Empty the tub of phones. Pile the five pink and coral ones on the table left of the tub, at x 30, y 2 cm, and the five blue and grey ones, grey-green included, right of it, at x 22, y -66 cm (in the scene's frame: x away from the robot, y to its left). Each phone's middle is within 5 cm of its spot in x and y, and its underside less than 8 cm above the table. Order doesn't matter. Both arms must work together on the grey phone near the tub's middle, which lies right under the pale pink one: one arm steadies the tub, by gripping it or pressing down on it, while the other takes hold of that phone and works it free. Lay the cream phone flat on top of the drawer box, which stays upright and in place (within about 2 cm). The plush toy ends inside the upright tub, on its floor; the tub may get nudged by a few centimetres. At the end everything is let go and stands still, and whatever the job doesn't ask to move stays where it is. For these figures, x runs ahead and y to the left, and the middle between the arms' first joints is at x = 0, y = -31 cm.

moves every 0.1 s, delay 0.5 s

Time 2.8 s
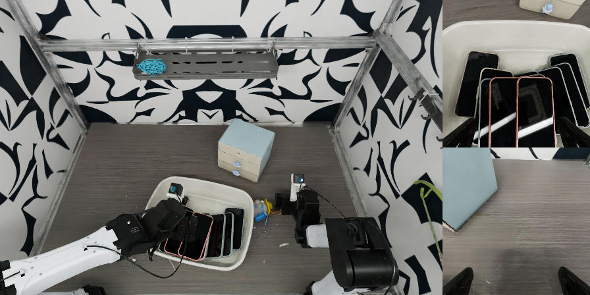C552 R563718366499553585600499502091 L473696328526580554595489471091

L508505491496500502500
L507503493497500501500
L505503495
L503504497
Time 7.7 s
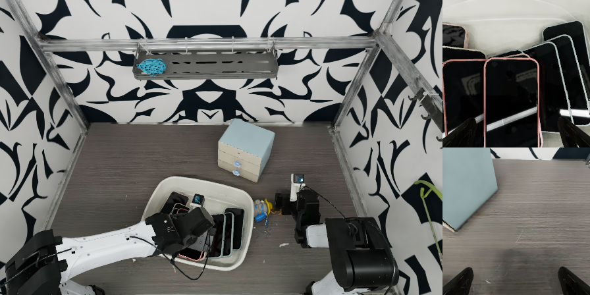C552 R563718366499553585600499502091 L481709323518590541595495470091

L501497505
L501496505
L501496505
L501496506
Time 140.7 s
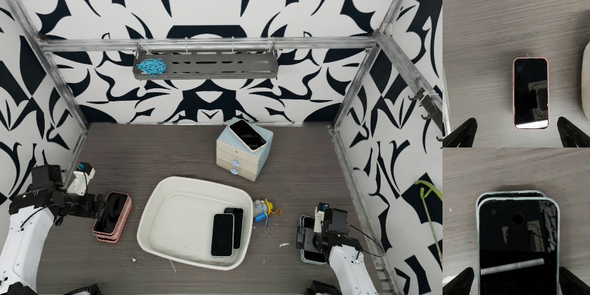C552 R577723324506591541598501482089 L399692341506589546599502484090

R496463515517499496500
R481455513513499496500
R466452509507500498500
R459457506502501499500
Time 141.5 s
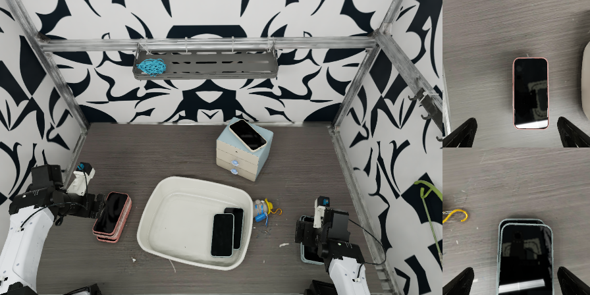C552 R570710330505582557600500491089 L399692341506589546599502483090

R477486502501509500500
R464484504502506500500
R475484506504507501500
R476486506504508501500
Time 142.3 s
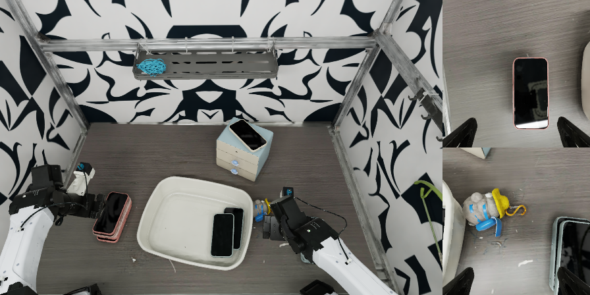C552 R547703329504587550600497495089 L399692341506589546599502483090

R470488505503506502500
R460487506502504501500
R470488506503504502500
R472488506503505502500
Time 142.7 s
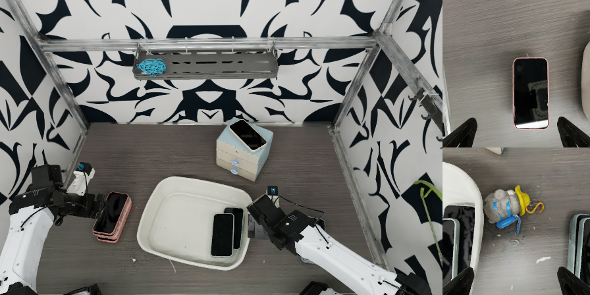C552 R535703329506588547600496495089 L399692341506589546599502484090

R469489505502505501500
R458490505502503501500
R469491504502503501500
R472495503502503501500
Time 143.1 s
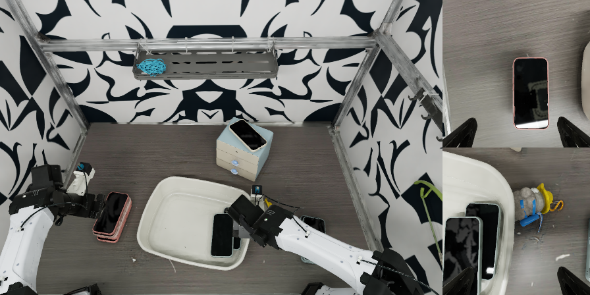C552 R523703329505589545600497495089 L399692341506589546599502484090

R472498503502503501500
R466501504501502501500
R473500503
R482502504502503501500
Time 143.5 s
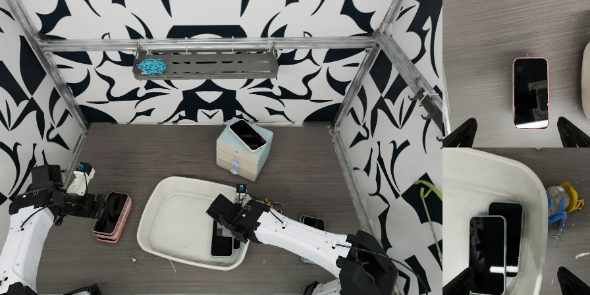C552 R514703329505590543600497494089 L399692341506589546599502484090

R487504503503502502500
R488506504503502502500
R487506504503501503500
R489506504503501502500
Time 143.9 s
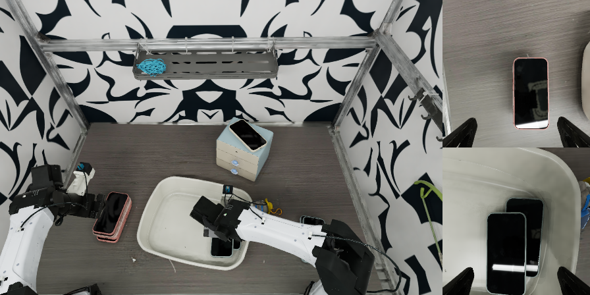C552 R504706329506591541600496494089 L399692341506588546599502484090

R491502503503501502500
R494503502503501502500
R496504501503501502500
R496506501502501501500
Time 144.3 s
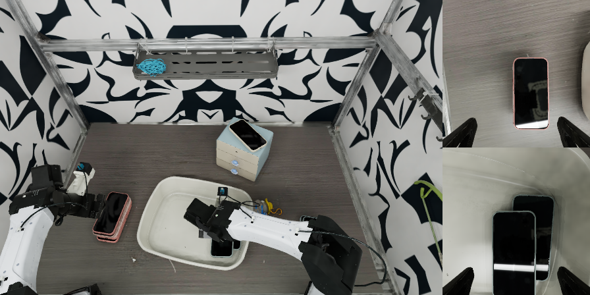C552 R502709329507591540600495494089 L399692341506588546599502484090

R496506502
R495504502502501502500
R496502501502501502500
R496499501502501502500
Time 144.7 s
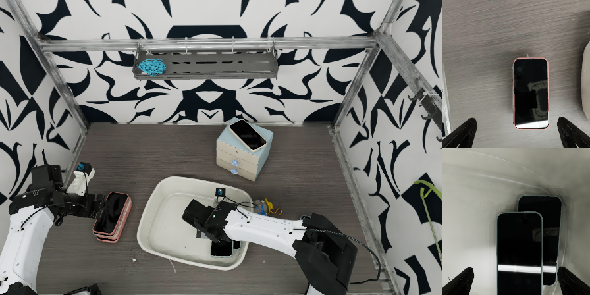C552 R500711330506591541600496494089 L399692341506588546599502484090

R496498502503502501500
R496497502503502501500
R497498501
R497497502
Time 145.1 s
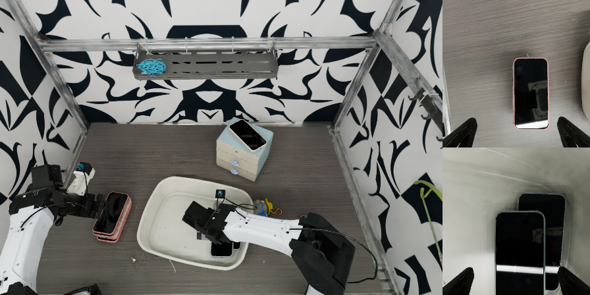C552 R500714330506591540600496494089 L399692341506588546599502484090

R497497502
R497497502
R497497502
R497497502
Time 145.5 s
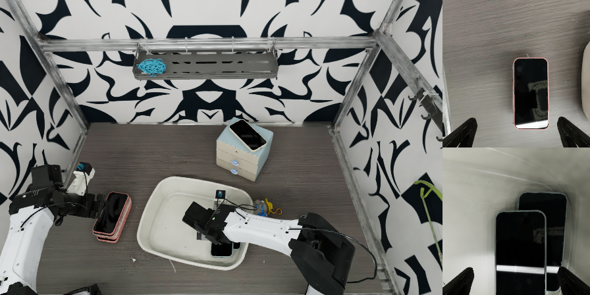C552 R500714330506591540600497493089 L399692341506588546599502484090

R497497502
R498497502
R499497503
R500497503
R500497503
R500497503
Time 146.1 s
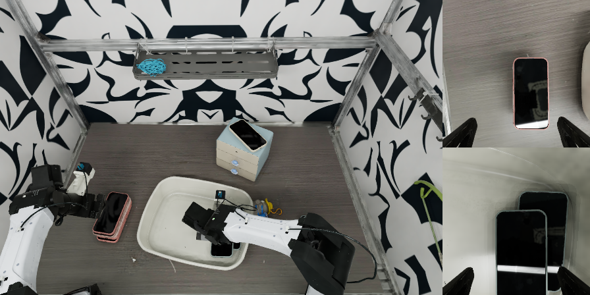C552 R500714329505591541600497493089 L399692341506588546599502484090

R499498502
R499498502
R499498502
R499498502
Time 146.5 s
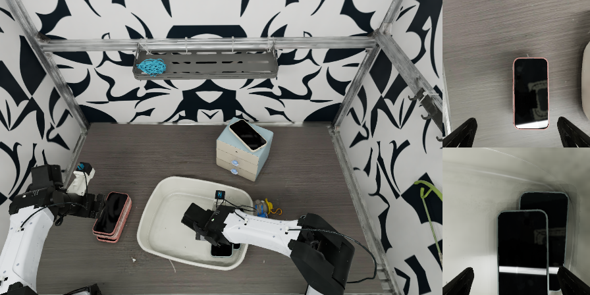C552 R500714329506591541600497493089 L399692341506588546599502484090

R499498502
R499498502
R499498502
R499498502
R499498501
R499502501499500499500
R500506500
R500509500498499498500
R502510499498499497500
R502511499498500496500
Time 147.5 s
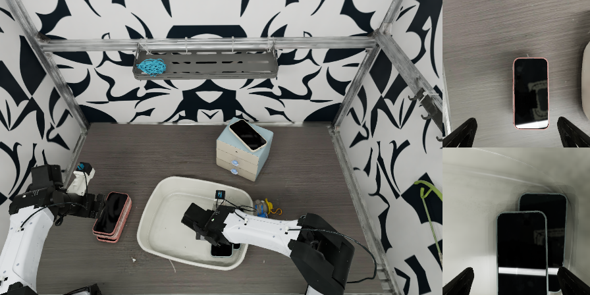C552 R500714330506590542600497492089 L399692341506588546599502484090

R503511498497500496500
R503511498497500496500
R503509498498500497500
R502505499
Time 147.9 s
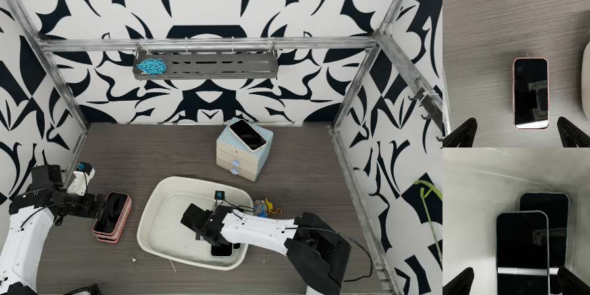C552 R500715330507591541600495492089 L399692341506588546599502484090

R502505499498500498500
R502506499498500498500
R503507499498500498500
R503507499498500497500
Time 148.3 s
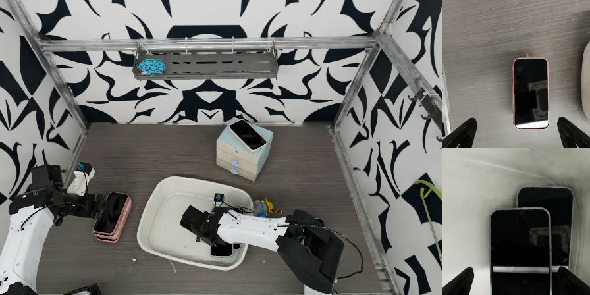C552 R500719329511591539599491492089 L399692341506588546599502484090

R503507499498500497500
R503507499498500497500
R502504499
hold
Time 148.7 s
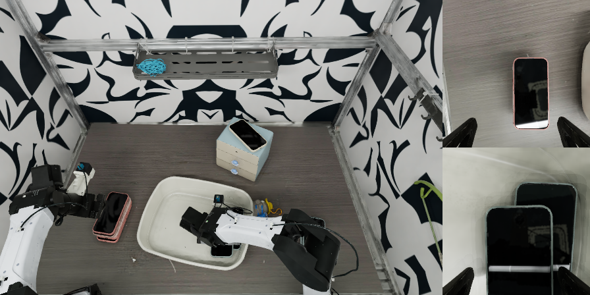C552 R501722329514592538599488493089 L399692341506588546599502483090

hold
hold
R501500500499500500460
R501500500499500500460
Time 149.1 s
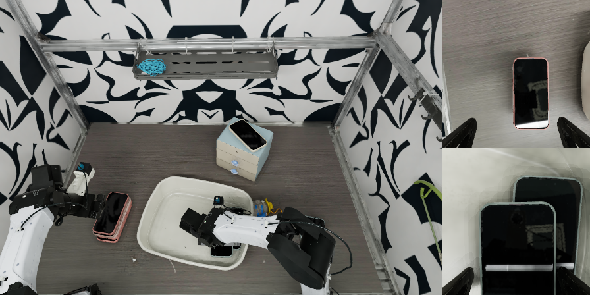C552 R502724329516592537599486493089 L399692341506588546599502483090

R500500500499500500460
R500500499499500500460
R500500499499500500460
R498494501500500502490
R496488502501500504490
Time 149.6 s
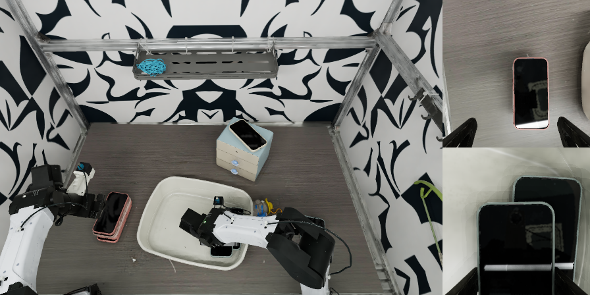C552 R502724329516592537599486493074 L399692341506588546599502483090

R493474504503500507490
R491460506505500510490
R499441506505500511490
R508429505504501510490
R526429502502501507490
R541435499500501503490
R551454495
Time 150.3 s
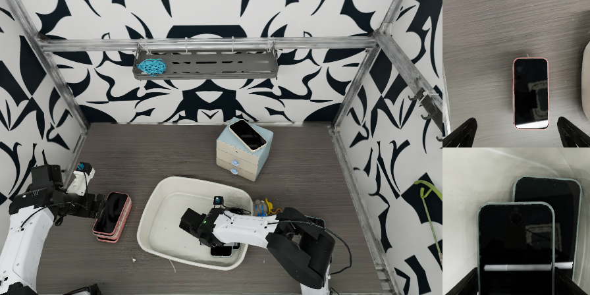C552 R501723329515592537599487493074 L399692341506588546599502483090

R551468493498499499490
R548479493498498500490
R549490491497498499490
R549495492497497500490
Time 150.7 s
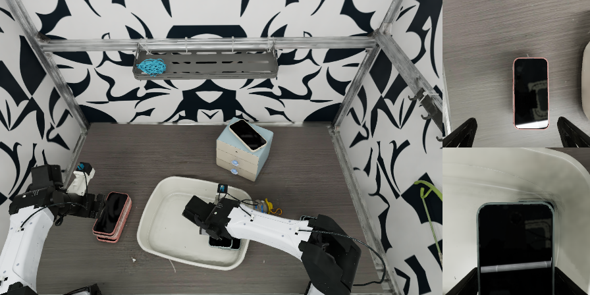C552 R505702331506590542599498489074 L399692341506588546599502483090

R547497493498497501490
R531497494499496501490
R528497495500496502490
R530497497500495502490
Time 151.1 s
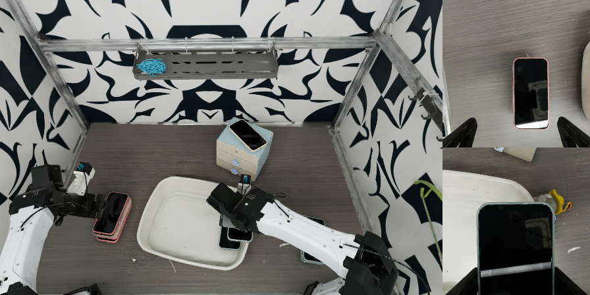C552 R520693331507591542599498486074 L399692341506588546599502483090

R538498498500496503490
R541496500502497504490
R538497500503495504490
R537499500503494503490
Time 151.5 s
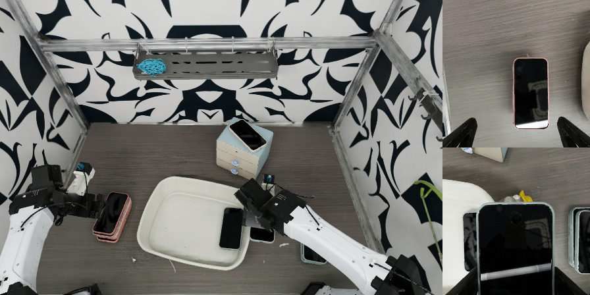C552 R533693330509591540599497484074 L399692341506588546599502483090

R534503503504493503490
R532507505505492503490
R531511507505492503490
R517506508506491503490
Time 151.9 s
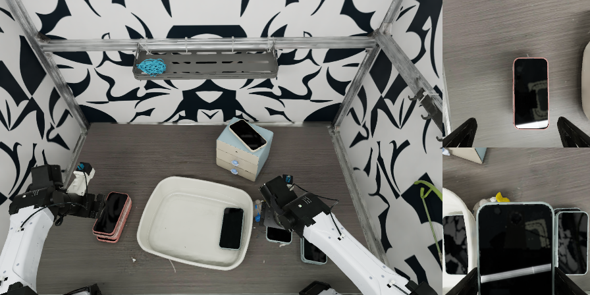C552 R549693329509592539598498480074 L399692341506588546599502483090

R514509510507491503490
R514513512509491503490
R522520512509493503490
R515512512509493502490
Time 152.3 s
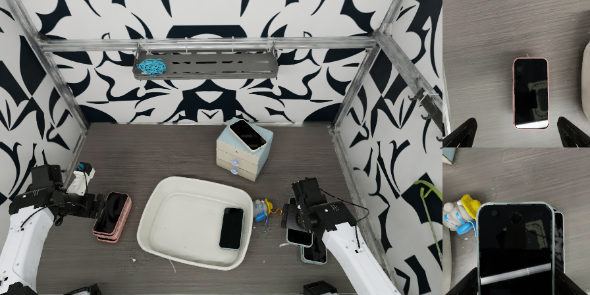C552 R564697327510593536597498477074 L399692341506588546599502483090

R510511515509492502490
R507511516510492502490
R508514514509494502490
R506515512508495501490
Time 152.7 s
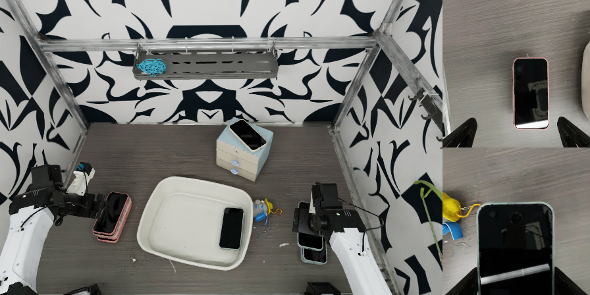C552 R572704327509593535597499478074 L399692341506588546599502483090

R502510514509494501490
R500506515509494501490
R498504512508495502490
R497502510507496502490
